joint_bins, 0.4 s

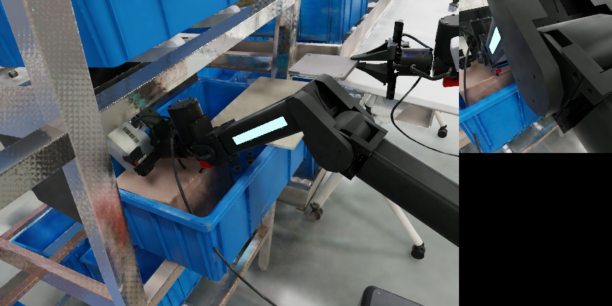R joints 21 79 9 60 12 94, 337 -157 266, 98 14 -15, 15 1 99, 12. L joints -9 166 124 18 -11 -5, 713 162 96, 92 5 -39, -5 100 -1, 72. Camera 210 635 610, 38 -68 -62, -87 -49 0

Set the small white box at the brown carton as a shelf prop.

128 128 128 128 128 128 0 125 87 69 136 115 123 202
